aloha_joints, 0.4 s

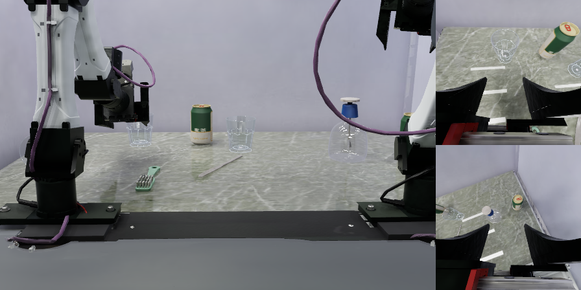R joints -13 49 61 -38 5 7, 269 -373 293, 86 -27 -44, -33 -94 -7, 86. L joints -5 98 39 40 1 -4, 450 269 93, 94 -8 -33, -6 -100 6, 86. Camera -705 46 303, 97 -1 -23, -1 -100 0
[-0.085, 1.710, 0.674, 0.701, 0.016, -0.071, 1.00, -0.224, 0.850, 1.058, -0.666, 0.087, 0.129, 1.00]

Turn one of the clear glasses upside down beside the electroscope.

[-0.094, 1.835, 0.746, 0.813, 0.005, -0.022, 1.00, -0.224, 0.850, 1.058, -0.666, 0.087, 0.129, 1.00]
